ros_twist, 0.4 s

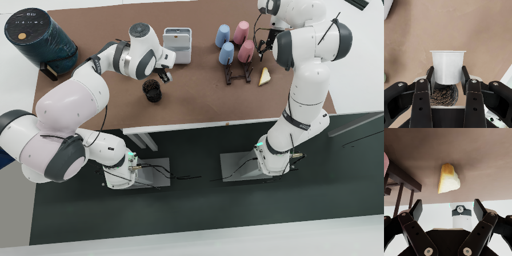R 411 -421 78, -69 16 -71, -23 -97 0, 87. L 320 125 159, 4 -11 -99, -90 -43 1, 38. Camera -221 28 1098, 29 -2 -96, -8 -100 -1

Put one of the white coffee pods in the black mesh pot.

right_twist: {linear: {x: 0.000, y: 0.000, z: 0.000}, angular: {x: 0.00, y: 0.00, z: 0.00}}
right_gripper: {position: 0.088}
left_twist: {linear: {x: -0.020, y: 0.107, z: 0.028}, angular: {x: 0.15, y: 0.09, z: 0.29}}
left_gripper: {position: 0.000}
